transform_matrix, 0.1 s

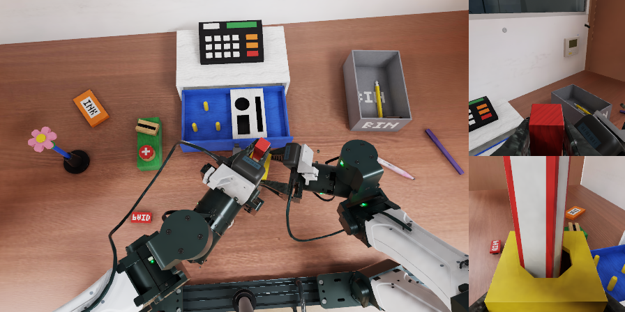R 247 -33 190, 29 94 -17, 96 -29 4, 52. L 237 -21 323, 78 -63 1, -63 -78 -4, 18. Camera 72 30 786, 32 -2 -95, -7 -100 0
right matrix: 0.013 0.957 0.289 0.247 0.175 -0.287 0.942 -0.033 0.985 0.038 -0.171 0.190; gripper: 0.052
left matrix: -0.034 -0.626 0.779 0.237 -0.022 -0.779 -0.627 -0.021 0.999 -0.038 0.012 0.323; gripper: 0.018

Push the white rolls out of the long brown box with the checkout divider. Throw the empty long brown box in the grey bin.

right matrix: 0.015 0.921 0.389 0.269 0.174 -0.386 0.906 -0.060 0.985 0.055 -0.166 0.193; gripper: 0.010
left matrix: -0.068 -0.733 0.677 0.254 0.005 -0.679 -0.734 -0.052 0.998 -0.046 0.050 0.340; gripper: 0.000
